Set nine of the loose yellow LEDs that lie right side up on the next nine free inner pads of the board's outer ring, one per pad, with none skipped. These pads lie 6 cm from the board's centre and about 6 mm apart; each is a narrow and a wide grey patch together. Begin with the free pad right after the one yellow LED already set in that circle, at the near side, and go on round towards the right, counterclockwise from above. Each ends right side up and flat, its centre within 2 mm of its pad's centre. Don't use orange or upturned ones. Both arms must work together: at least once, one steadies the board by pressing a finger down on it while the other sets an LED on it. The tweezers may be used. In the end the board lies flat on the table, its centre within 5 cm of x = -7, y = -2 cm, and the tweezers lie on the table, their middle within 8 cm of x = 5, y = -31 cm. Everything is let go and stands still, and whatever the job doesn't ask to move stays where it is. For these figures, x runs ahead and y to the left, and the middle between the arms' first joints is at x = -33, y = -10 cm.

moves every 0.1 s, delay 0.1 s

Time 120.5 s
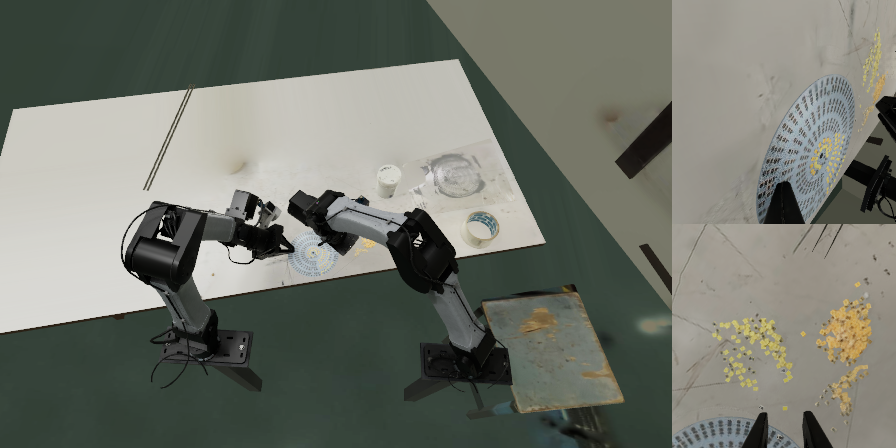C562 R508748370526593526573499432024 L473750365572569507569428501000

R498506502503500503485
R497507503502500503492
R495505505503500503500
R493503506502500503500
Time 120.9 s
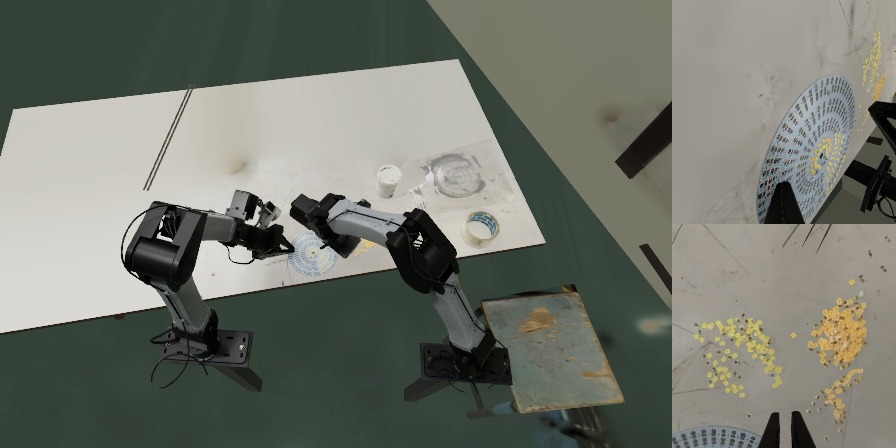C562 R509750369526593526573498432010 L473750365572569507569428501000

R495504505
R496505504501500501500
R497506503
R497507503
R498508503500500500500
R498508502
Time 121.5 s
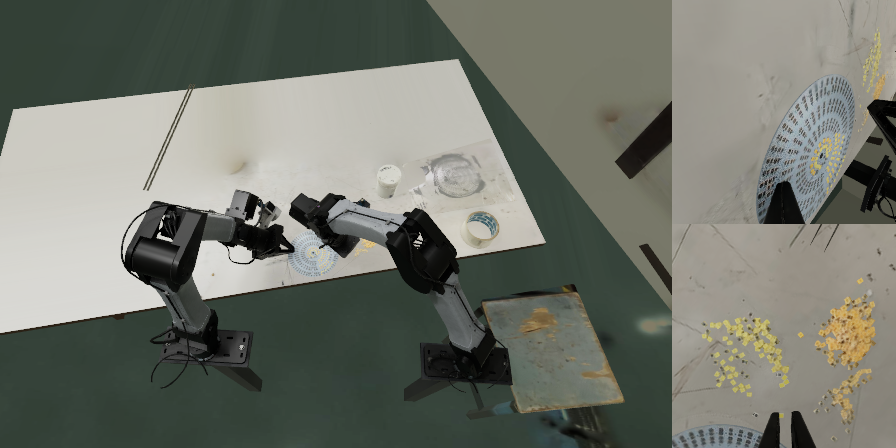C562 R509750369525593527573500432010 L473750365572569507569428501000

R498508502
R498508502
R498508502
R498508502
R498508502
R499508502
R499507501
R499503501
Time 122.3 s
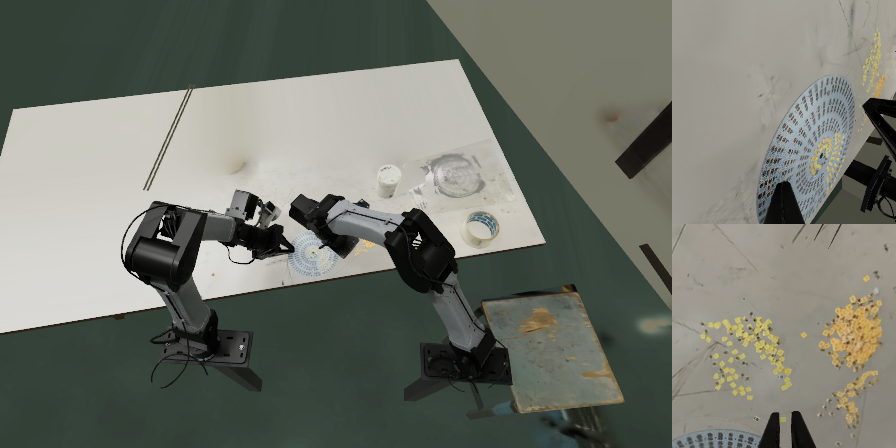C562 R508752370525593526573499432010 L473750365572569507569428501000

hold
hold
hold
R499500501500500500495
R499500501500500500495
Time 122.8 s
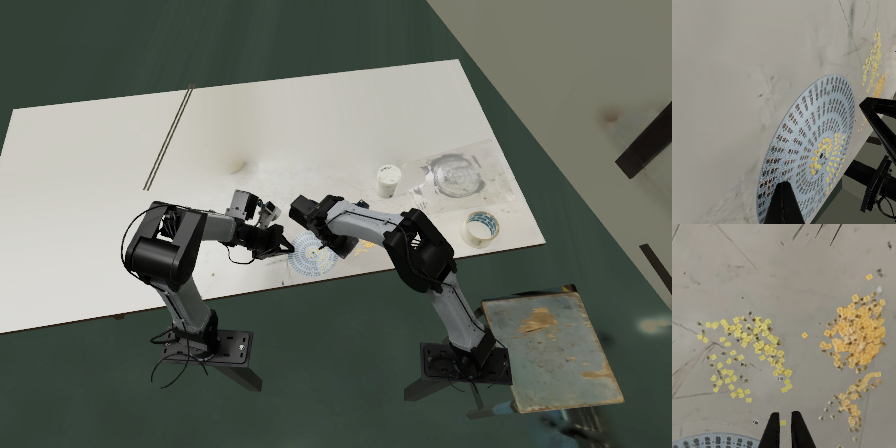C562 R508752370525593527573499432006 L473750365572569507569428501000

R500500501500500500495
hold
hold
hold
R501500500500500500506
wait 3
R498487502502500502500
R495474504505500505500
R494464506507500507500
R492454507508500509500
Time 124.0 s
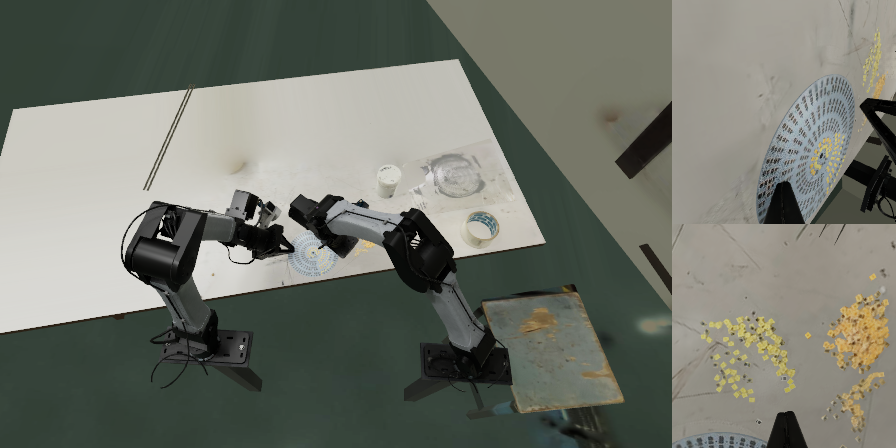C562 R508751370524593527574501432002 L473750365572569507569428501000

R491457500506492507500
R491467491503485502500
R490479480500479498500
R490489472498475496500
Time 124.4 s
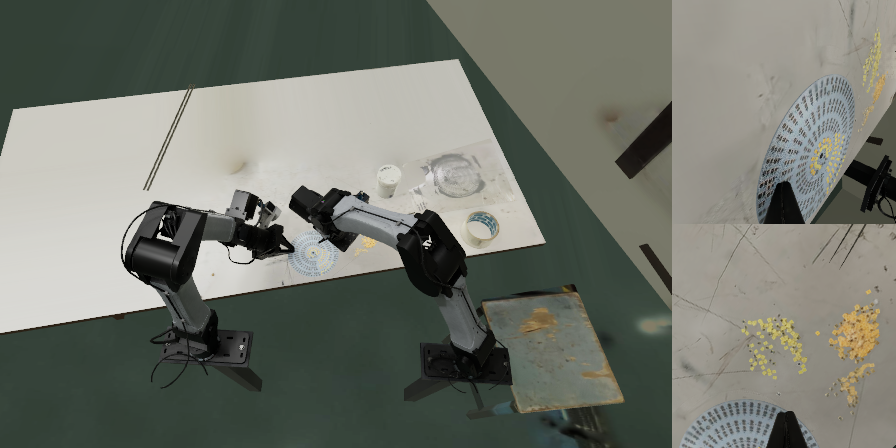C562 R506742370518593532579506439003 L473750365572569507569428501000

R489494470497473495500
R488494474498472496500
R488497483499480499500
R488500488501488502500
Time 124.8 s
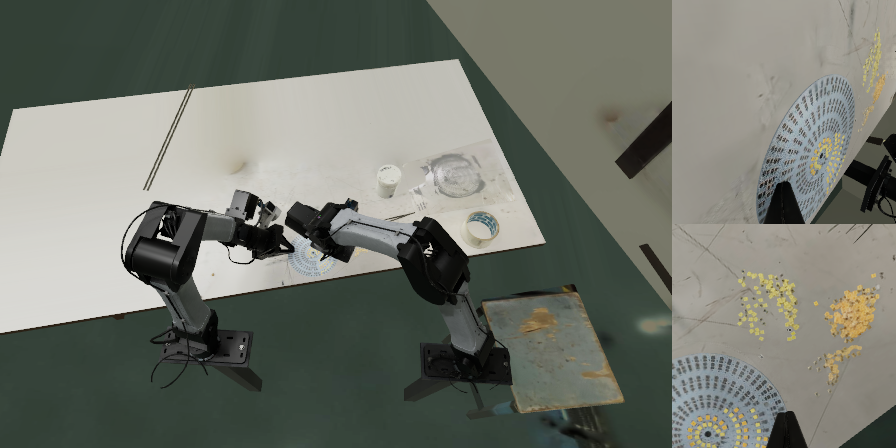C562 R505744362518593532592496461003 L473750365572569507569428501000

R488502491501494503500
R490500493501497503500
R491500494501498503500
R493503494501498503500
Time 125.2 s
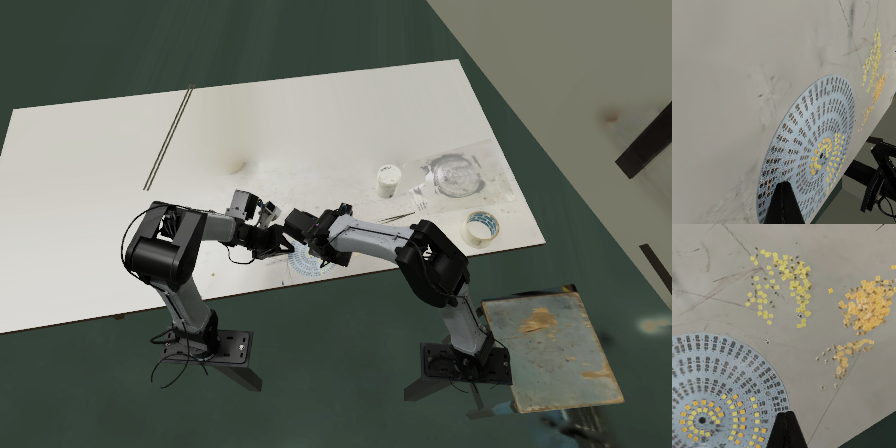C562 R503746361515593533593497464003 L473750365572569507569428501000

R494506493
R495508493
R494506494
R494507495
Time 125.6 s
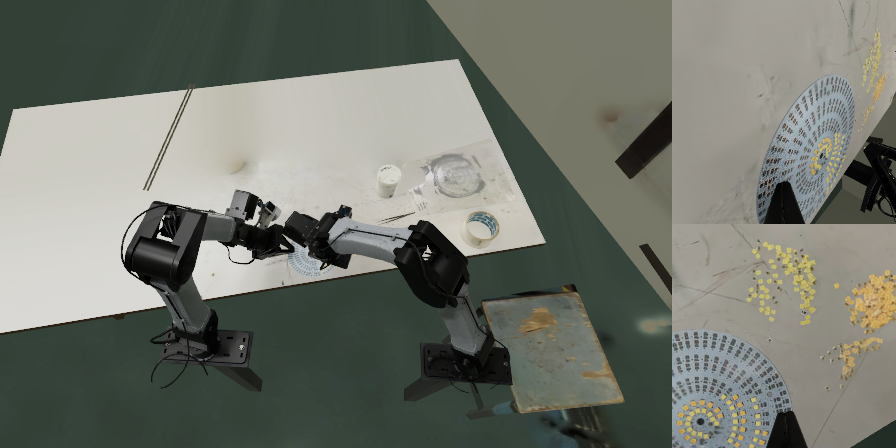C562 R502748360514593534594499465002 L473750365572569507569428501000

R495506494
R496505493
R497504493
R498504493
